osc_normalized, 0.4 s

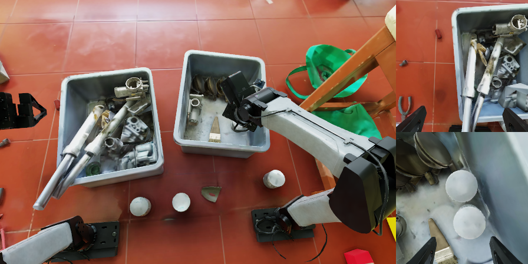R 341 -203 108, 39 -18 -90, -54 -84 -6, 68. L 272 357 310, 43 -1 -90, 3 -100 2, 95. Camera 40 -2 719, 38 -7 -92, -8 -100 5

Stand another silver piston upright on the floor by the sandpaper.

[0.008, -0.032, -0.068, -0.011, -0.004, -0.040, -0.46, 0.000, 0.000, 0.000, 0.000, 0.000, 0.000, -1.00]
